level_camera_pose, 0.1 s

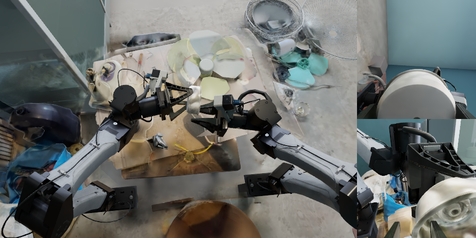R 40 633 230, -99 -4 11, 10 6 99, 34. L 18 623 277, 97 5 25, 4 -100 5, 81. Camera 894, -1 95 32, 100 2 0
R510658308401496511510506599034 L504656319597505525504400505081

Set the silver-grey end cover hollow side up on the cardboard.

R510655308401495511511504599034 L504656319597505525504400505041
